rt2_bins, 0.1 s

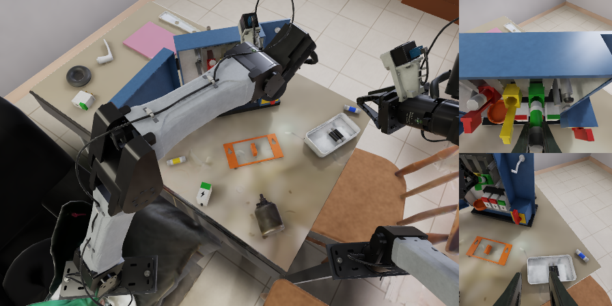R 283 -263 251, 74 35 -57, 43 -90 0, 30. L 420 -21 214, 81 15 -57, 18 -98 0, 14. Camera -60 53 693, 46 -5 -88, -6 -100 2

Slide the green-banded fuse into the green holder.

0 128 128 128 128 128 128 173 130 128 128 128 128 128 255
